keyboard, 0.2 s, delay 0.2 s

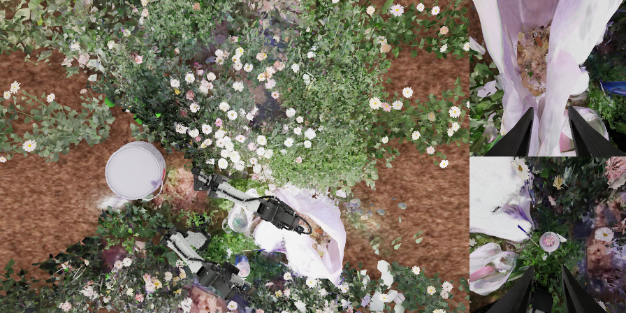R 44 1701 -536, 47 85 -21, -41 0 -91, 40. L 264 1712 -296, 40 86 -30, -60 -1 -80, 50. Camera 2015, 2 100 -2, 100 -2 0

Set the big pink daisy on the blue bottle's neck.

L> f10 s1 j1
